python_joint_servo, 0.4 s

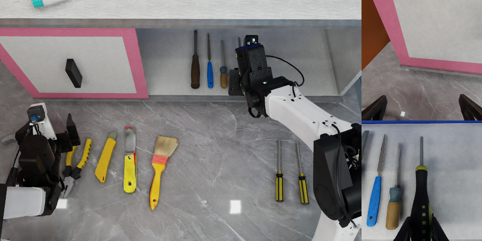R joints 19 111 77 -14 13 15, 491 -174 91, 66 -1 -75, -2 -100 0, 28. L joints -1 90 15 58 -13 -2, 361 339 84, 92 22 -34, 20 -98 -8, 96. Camera -1 -9 879, 42 1 -91, 0 -100 -1
right.servo_j([0.334, 1.946, 1.342, -0.249, 0.228, 0.263])
right.gripper.move(0.028)
left.servo_j([-0.019, 1.572, 0.254, 1.009, -0.228, -0.028])
left.gripper.move(0.096)

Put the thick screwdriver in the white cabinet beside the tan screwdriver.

right.servo_j([0.325, 2.003, 1.348, -0.199, 0.216, 0.255])
right.gripper.move(0.010)
